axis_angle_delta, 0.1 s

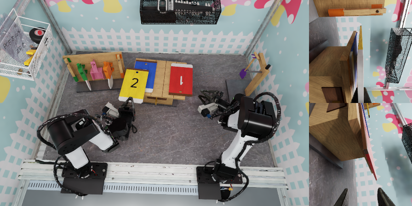R 365 -238 119, 60 79 -8, 23 -8 97, 38. L 303 110 151, 99 -10 -1, 1 -1 100, 4. Camera -139 -19 922, 48 2 -87, 4 -100 0

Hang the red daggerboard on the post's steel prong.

right position: 0.9 1.3 1.7; rotation: -0.27 -0.94 0.19 11.1; gripper: 3.8
left position: 0.0 0.0 0.0; gripper: 0.0
